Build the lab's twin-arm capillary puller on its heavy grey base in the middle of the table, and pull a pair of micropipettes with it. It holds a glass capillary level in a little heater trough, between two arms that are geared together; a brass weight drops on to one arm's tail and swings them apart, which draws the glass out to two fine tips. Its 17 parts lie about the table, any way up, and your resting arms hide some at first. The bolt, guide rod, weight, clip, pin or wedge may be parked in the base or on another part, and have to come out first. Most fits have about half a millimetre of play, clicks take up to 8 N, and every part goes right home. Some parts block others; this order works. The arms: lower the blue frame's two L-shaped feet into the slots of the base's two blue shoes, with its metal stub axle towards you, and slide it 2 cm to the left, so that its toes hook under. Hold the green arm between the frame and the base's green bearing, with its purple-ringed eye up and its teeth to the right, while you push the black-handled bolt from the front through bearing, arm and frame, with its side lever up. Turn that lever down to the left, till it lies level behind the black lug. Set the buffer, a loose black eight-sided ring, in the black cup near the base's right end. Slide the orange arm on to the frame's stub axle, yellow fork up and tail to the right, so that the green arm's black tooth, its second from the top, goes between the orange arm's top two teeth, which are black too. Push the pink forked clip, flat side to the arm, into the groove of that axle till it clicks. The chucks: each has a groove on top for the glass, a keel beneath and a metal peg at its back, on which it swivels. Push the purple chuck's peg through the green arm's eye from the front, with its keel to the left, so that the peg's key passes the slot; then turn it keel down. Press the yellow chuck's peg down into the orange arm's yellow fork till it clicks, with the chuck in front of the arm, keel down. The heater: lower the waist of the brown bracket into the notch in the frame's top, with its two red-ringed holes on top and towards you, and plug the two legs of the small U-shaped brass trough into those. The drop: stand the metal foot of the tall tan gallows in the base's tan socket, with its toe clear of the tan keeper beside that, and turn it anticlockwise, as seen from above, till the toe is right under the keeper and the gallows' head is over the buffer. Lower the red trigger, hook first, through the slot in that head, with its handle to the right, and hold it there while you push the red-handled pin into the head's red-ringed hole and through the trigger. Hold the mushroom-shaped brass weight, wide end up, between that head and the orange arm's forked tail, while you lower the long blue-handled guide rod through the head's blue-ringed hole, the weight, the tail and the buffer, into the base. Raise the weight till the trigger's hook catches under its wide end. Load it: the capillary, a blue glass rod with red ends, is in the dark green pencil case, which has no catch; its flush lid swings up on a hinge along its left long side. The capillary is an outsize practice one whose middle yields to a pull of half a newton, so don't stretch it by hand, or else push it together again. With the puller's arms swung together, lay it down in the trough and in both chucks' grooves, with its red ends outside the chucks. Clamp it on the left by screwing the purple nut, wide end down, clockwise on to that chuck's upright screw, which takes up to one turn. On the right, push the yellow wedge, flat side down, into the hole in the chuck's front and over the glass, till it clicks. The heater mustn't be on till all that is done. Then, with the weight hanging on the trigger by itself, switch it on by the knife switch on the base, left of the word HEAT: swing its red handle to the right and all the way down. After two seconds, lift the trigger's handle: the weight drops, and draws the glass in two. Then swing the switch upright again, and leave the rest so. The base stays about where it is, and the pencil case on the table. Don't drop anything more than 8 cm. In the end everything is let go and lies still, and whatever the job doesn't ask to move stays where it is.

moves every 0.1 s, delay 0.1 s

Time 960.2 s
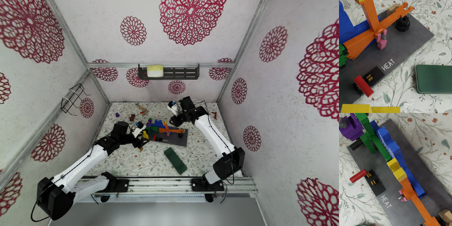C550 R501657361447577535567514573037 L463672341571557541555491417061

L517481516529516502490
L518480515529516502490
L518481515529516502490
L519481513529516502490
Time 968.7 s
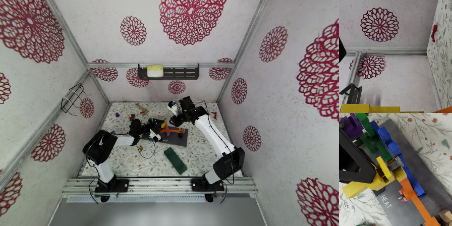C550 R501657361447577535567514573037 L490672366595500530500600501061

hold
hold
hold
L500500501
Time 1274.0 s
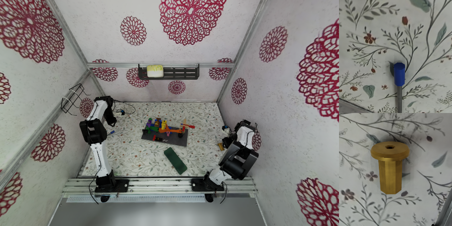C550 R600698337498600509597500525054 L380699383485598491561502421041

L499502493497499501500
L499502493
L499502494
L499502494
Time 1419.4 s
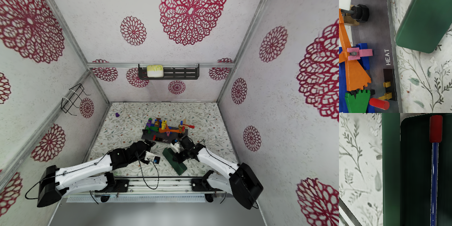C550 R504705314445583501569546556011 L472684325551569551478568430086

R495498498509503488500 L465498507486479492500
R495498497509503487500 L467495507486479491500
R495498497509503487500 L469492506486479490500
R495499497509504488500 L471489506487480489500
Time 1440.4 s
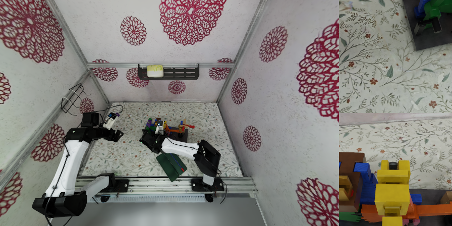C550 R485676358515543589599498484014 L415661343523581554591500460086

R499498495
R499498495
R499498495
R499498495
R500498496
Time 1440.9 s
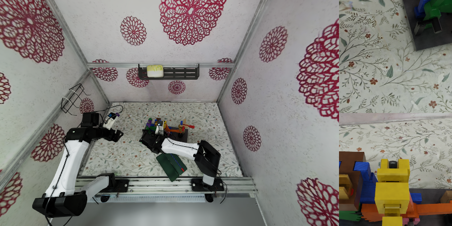C550 R485676358516543589599498484014 L415661343523581554591500460086

R500498498
R500497501
R500497502
R500497502
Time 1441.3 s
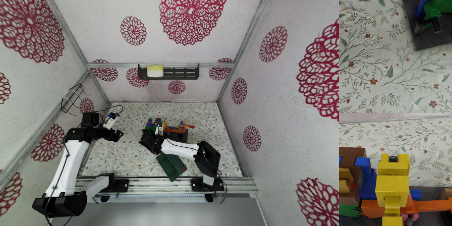C550 R485676357515543589599496485014 L415661343523581554591500460086

R500497502
R500497502
R500497502
R500497502
R500497502
R500498502
R499498502
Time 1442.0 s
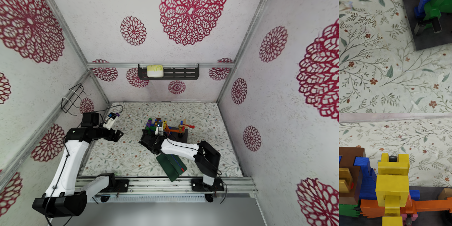C550 R485676356516543589599496485014 L415661343523581554591500460086

R499498502
R499498502
R499498502
R499498502
R499498502
R499498502
R498498499
R498499496
R498500495
R498500493
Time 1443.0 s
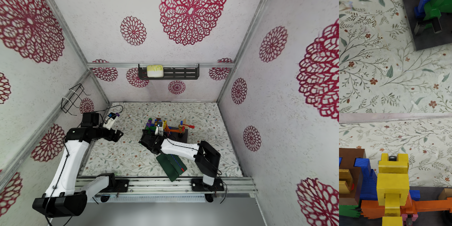C550 R485676356516543589599497484014 L415661343523581554591500460086

R498500491
R499500493
R499500492
R499499492
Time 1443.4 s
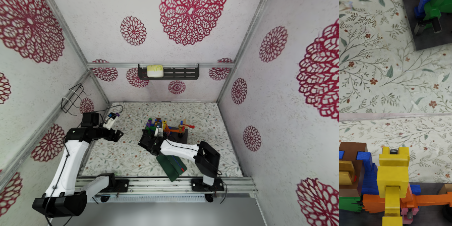C550 R484676354515544588599497485014 L415661343523581554591500460086

R499499493
R500498496
R501499498
R502499499
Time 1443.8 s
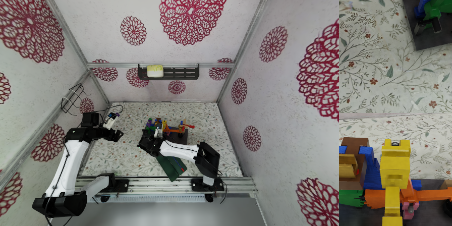C550 R484676352515545588599498485014 L415661343523581554591500460086

R501498499
hold
hold
hold
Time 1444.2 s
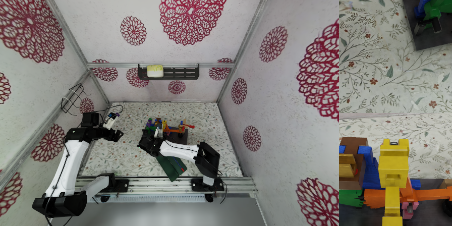C550 R484676352515545588599498485014 L415661343523581554591500460086

hold
hold
R501499501
hold
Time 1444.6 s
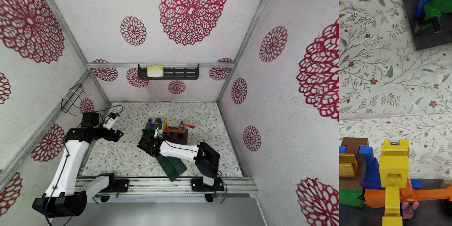C550 R484676352515544589599498485014 L415661343523581554591500460086

hold
hold
hold
R501492493500499500490 L508503497500505501500
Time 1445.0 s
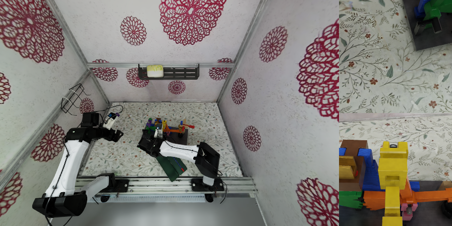C550 R484676352515543589599497484014 L415661343523581554591500460086

R501482485500498501490 L517506495500510502500
R506469481499495501490 L525510493500515503500
R512457481499492503490 L530513491500518504500
R516457485499492504490 L525511492501517505500
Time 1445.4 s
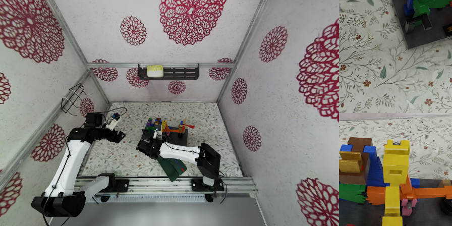C550 R484672348513543589599497487014 L420663342527582550587501451086

R517459487498491503490 L524509493502516505500
R516468487495488500490 L522509494502516505500
R515471487494486498490 L523510493502516505500
R511481490494488498490 L516508495501512504500
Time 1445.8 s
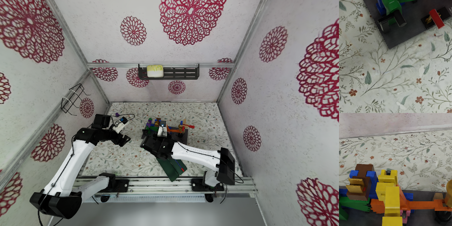C550 R489655345504541591600504494014 L429666339533583545577503436086

R511479491494487499490 L516509496501512504488
R511478492494486499490 L518510496501513504488
R514470492494484500490 L523513495500515505493
R511473493495487501490 L518511496500512504500
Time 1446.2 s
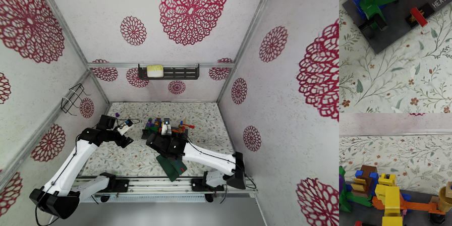C550 R493647342494544590600504504014 L435668338537584540567506426075

R511470494496485503490 L517511496501512505487
R511472495495482502490 L519512495501513505487
R514470496495480502490 L523514494501516505493
R515463498496476504490 L528516493500519506479
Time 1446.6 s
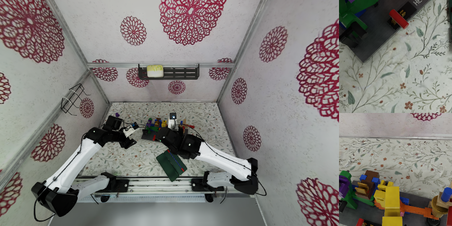C550 R500635342483546587598508516014 L443671336540585534554508416062

R514462498496472505490 L530517492501520506479
R507474497496475503490 L525514494501517505489
R501480498496471503490 L526514493501518505487
R499485500496467504490 L529515493501520505487
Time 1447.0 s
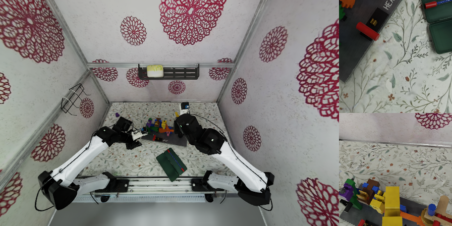C550 R509624344470546583595513527014 L452675333542587526538509408039

R501489507496465505490 L536517491501524506483
R497490506497461507490 L540516490501526506490
R487497505498457509490 L540513491502526505489
R481506507499456510490 L541510492503526504494
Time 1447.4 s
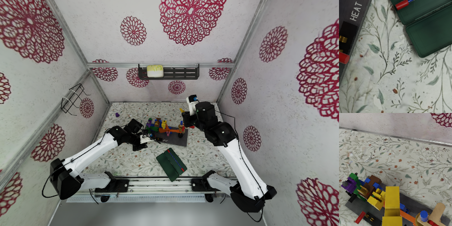C550 R518623352452550572587519545014 L464682329540591512511508401017

R476517509499457510490 L539509492503525503500
R475523509501458511490 L537509492503525503500
R476518506503465511490 L528506494502519502500
R477519506504470511490 L525506494502518502500
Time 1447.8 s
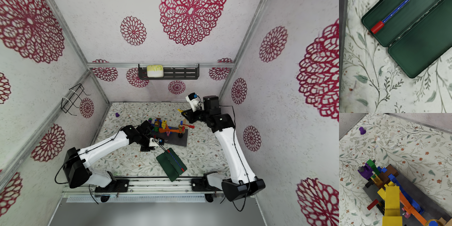C550 R516633358431552550570529566014 L476687327538592503487509401014

R478518506506473511490 L524506493501517502500
R479523509505474511490 L527507491500518503500
R485517507505479510490 L520505492500514502500
R484519507505481510490 L520506490499515503500
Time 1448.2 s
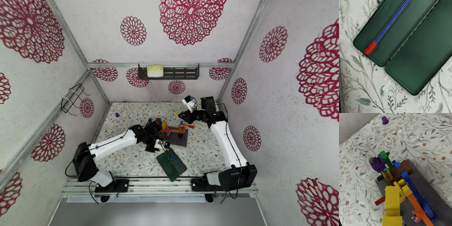C550 R512641361421549537557533576014 L483689326536593499473510404014

R484520505505481510490 L521507489499517504500
R483522506505482510490 L524509489498517504500
R483525506503483510490 L528513485498521505500
R483523503503484509490 L530515482497524506500
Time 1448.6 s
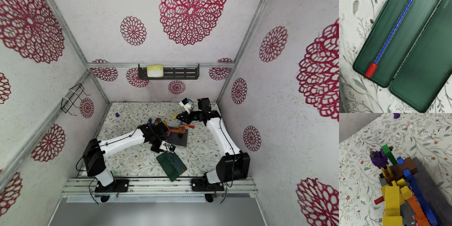C550 R509653365416547527546536581014 L492692325533594494457510410014

R486510499505487509490 L533515482497526507500
R489500496505489509490 L529515482497525507500
R491494493504491508490 L519512483497520506500
R492492493504491508490 L512510484497517506500
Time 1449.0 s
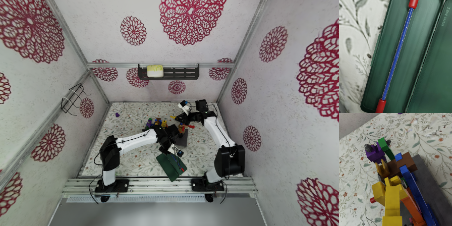C550 R508657367414545524542535584014 L505696322528595488437509423014

R492493492503492507490 L509508485497515506500
R492494493502492507490 L509508487497513506500
R493494493502492507490 L506508487496511506500
R493494493502492507490 L502508488496510506500
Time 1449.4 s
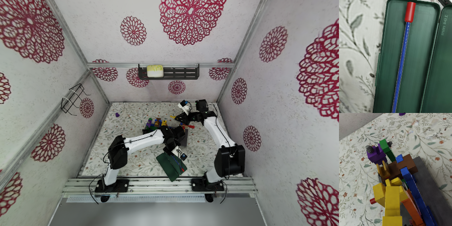C550 R508657367414545524541534585014 L510698321524596485428508431014

R493494493501493507490 L498506488496507505500
R493494493501493507490 L498506488496507505500
R493494493501493507490 L500506488496507505500
R493494493501493507490 L503507488497507505500
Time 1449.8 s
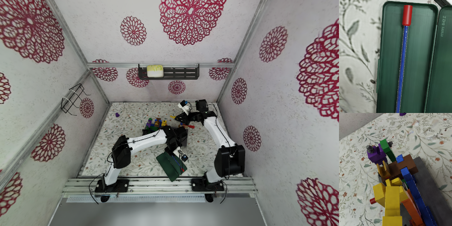C550 R508656367414545524541534585014 L511698320522596484425506435014

R493494493501493507490 L502508488497507505500
R493494493501493507490 L498507488496506505500
R493495493501494507490 L496505491497504505500
R495497494500495506490 L495504491497503505500
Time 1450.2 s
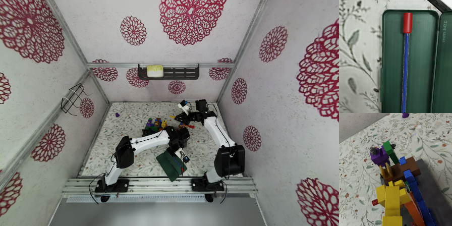C550 R507655366412542522538534586014 L514699319520596483421506439014

R496499495499496504490 L495504491497502504500
R497498496499497503490 L495505492497502504500
R498498496499497502490 L494505492497502504500
R498498496499498502490 L494505492497502504500
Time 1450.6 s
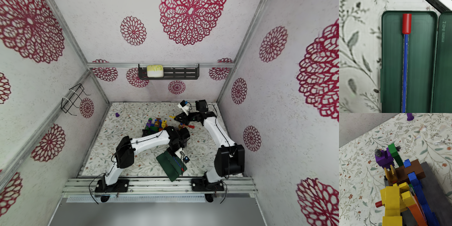C550 R506656366411541521536534587014 L514699319520596483421506439014

R498498496499498502490 L494505492497502504500
R498498496499498502490 L494505492497501504500
R498498496499498502490 L495505491497501505500
R498498496499498502490 L495505491497501505500
R498498496499498502490 L495505491497501504500
R498498496499498502490 L494505493497501504500
R498498497 L494505493497501504500
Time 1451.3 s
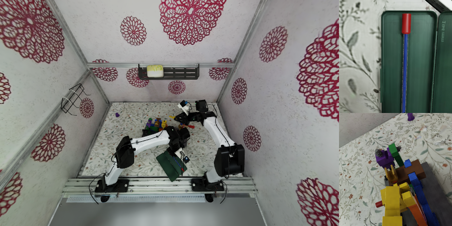C550 R506655365411540520535534587014 L514699319520596483421506439014

R499499497 L494505492497501504500
R499499498 L495505491497501504500
L495505491497501504500
L494505492497501504500
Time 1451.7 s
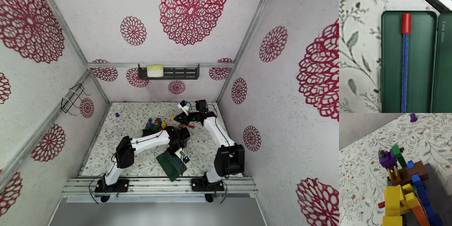C550 R506655365410539519534535587014 L513699319520596483421505439014

L494505492497501504500
L494505492497501504500
L495505491497501504500
L495505492497501504500
L495505493497501504500
L495505494497501504500
L495505494497501504500
L496505494497501503500
L496504494497501503500
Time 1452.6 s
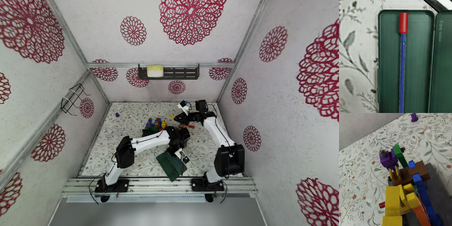C550 R506655365410539519534535587014 L513699319519597482421504439014

L497503494497501503500
L497503494497501503500
L497503493497501503500
L497503493497501503500
L497503493497501502500
